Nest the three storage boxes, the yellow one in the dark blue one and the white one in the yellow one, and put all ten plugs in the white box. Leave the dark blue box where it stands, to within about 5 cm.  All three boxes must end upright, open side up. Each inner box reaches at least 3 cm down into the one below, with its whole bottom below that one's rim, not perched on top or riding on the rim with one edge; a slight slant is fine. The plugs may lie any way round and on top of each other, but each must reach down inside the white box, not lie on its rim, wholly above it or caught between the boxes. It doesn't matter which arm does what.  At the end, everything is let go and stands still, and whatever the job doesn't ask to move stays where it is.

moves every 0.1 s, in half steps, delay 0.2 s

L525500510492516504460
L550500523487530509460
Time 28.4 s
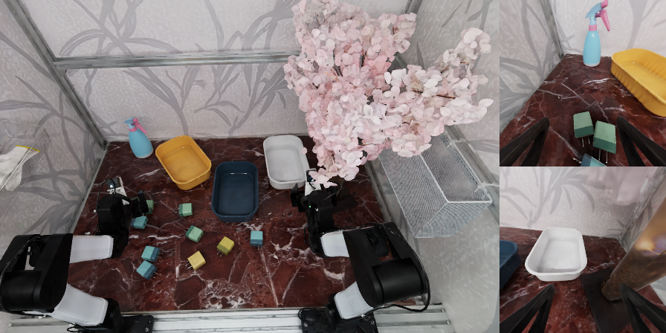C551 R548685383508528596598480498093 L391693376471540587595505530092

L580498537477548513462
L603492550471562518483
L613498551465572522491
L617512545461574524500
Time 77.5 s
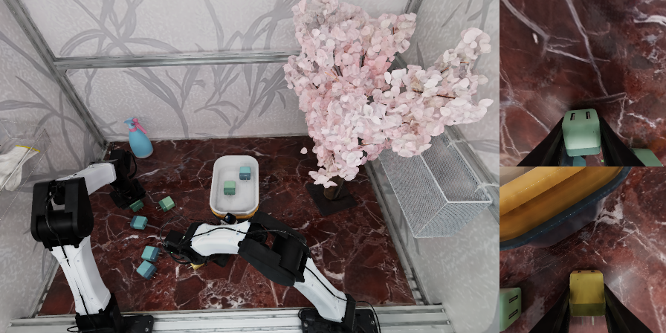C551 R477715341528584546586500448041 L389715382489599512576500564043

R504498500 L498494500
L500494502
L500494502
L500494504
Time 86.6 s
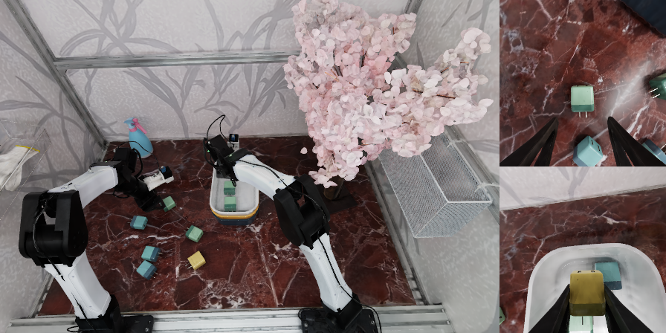C551 R482692404500579562600503497041 L416703378529593522559500419067

R475504522507492510490
R477500521507494510490
R477500521507494510514
R479500521507494510513
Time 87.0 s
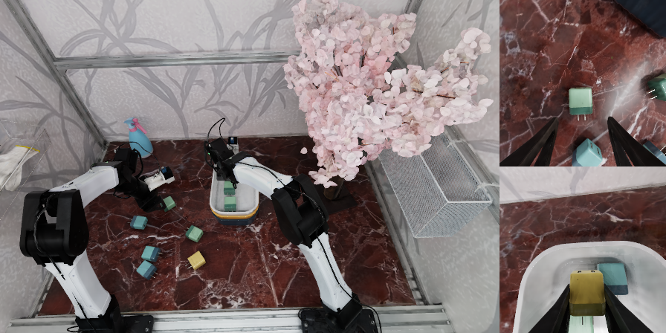C551 R482695404499579562600503499041 L417703378531593521558499419067

R483474519506496508512
R489446515504498506500
R491408509504488504500
R494382504502478502500
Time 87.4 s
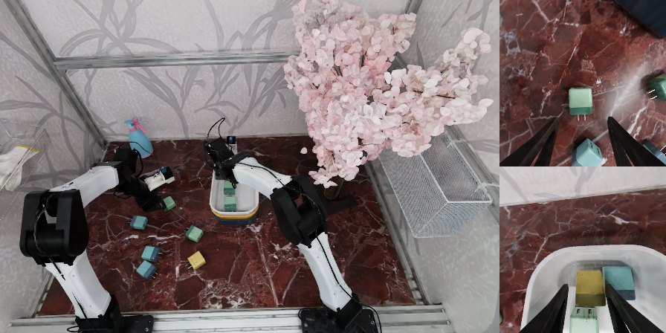C551 R479694406495578563600505501053 L417703378531593521558499419067

R497376486500470498500
R498364472498466498500
R491370444500464498521
R479376421500462500521
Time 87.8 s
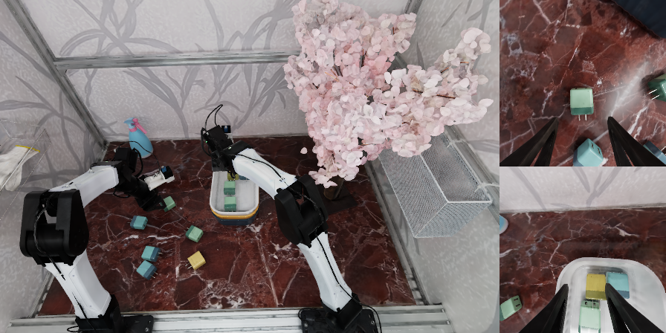C551 R476683407488577562599506512053 L417703379531593522558500419067

R471406396500462498511
R456438378500460498500
R450478367498458496500
R448498369496460496500
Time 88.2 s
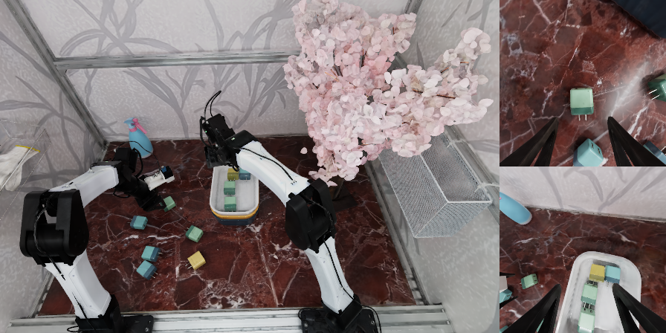C551 R473669398479577560596505528074 L417703379531593522558500419067

R450506381496464496500
R449506387494466496500
R449518389492466495500
R453530389492466493500
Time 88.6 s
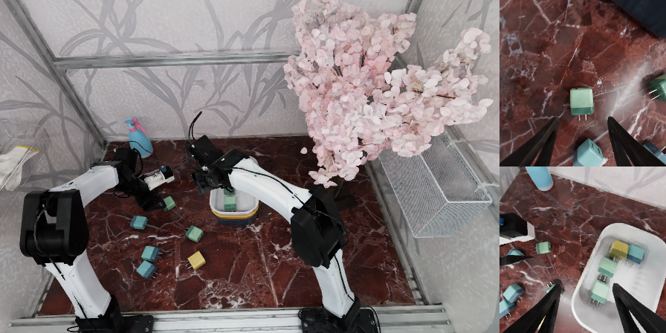C551 R465674377473583549588501547074 L417703379531593522558500419067

R459550392489464491500
R464562398487464491500
R467576418487464491500
R468592432487464491500
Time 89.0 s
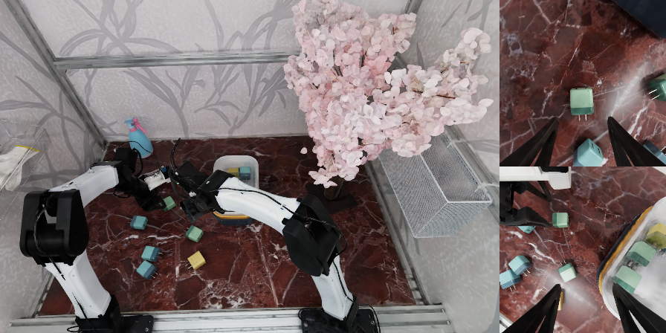C551 R457685359471588538578498563074 L417703379531593522558500419067

R477598459487470491500
R488600475487476491500
R493562488492484495500
R496524494496490500500
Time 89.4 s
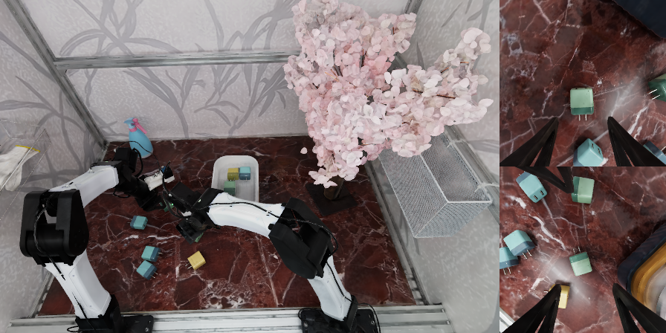C551 R453699350472592527566498575074 L417703379531593522558500419067

R494498498500494504500
R498494498
R502496496
R504496496
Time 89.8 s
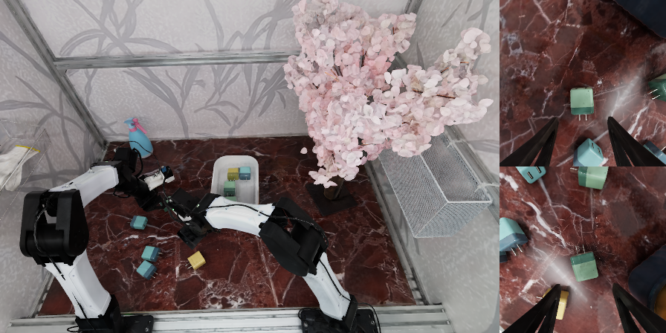C551 R452705349472593524562498578074 L417703379531593522558500419067

R504494496
R502492498
R502492498
R500490500
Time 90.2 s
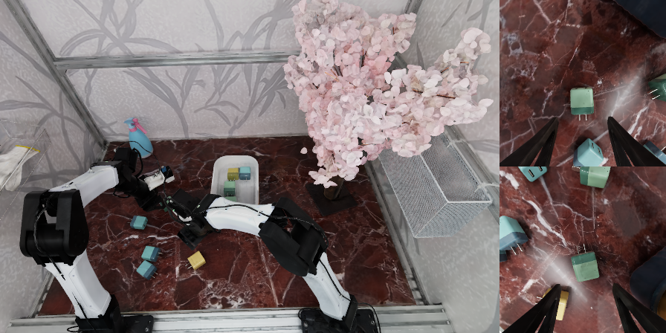C551 R452705349472593523562499579074 L417703379531593522558500419067

R500488500
R500488500
R500490500
R500492502
R500496500
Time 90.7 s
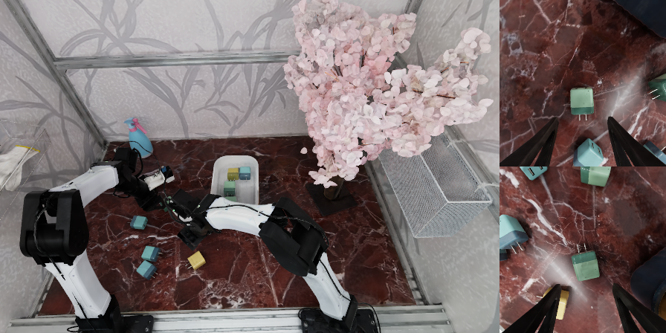C551 R453705348471593523561499579074 L417703379531593522558500419067

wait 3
R493524510500504498500 L508524505500498500500
R483548519500506498500 L515548513500496500500
R476570526 L521570515
R468590528 L525584514
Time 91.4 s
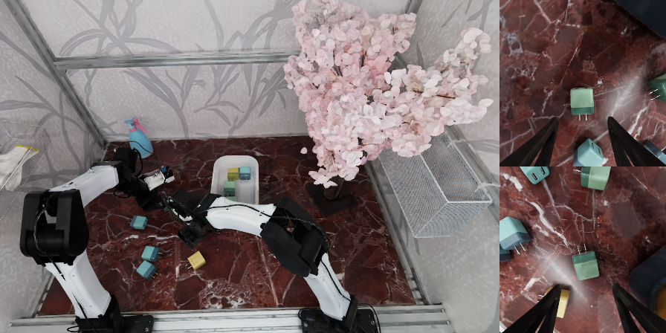C551 R452704349471593524561499579074 L417703379531593522559500419067

R473574522 L516562507
R481544517 L508534505
R483516517502504504500 L500512502
R483508515502504506500 L500510498
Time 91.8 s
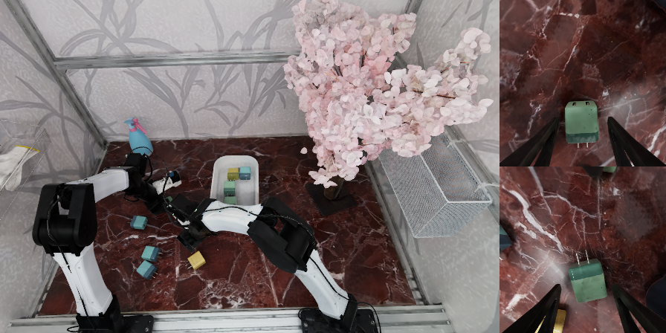C551 R450714350473594522561499579074 L420713381530593521559499419067

R485508515502504504495 L500510494
R487508513502504504495 L499510492
R491510511500504502489 L499508492498498500490
R496514504498502500492 L500502496500498500490
